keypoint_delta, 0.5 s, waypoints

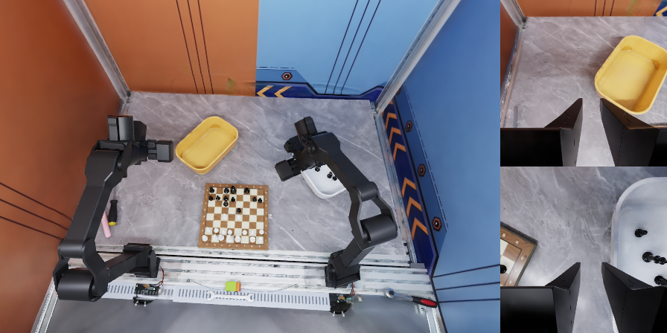R 178 830 441, -11 97 22, 89 0 45, 21. L -303 705 447, 3 75 67, 100 0 -5, 17. Camera 940, 1 88 47, 100 -1 0

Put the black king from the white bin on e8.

R598528537511499520529499492 L500500500504500500495500500
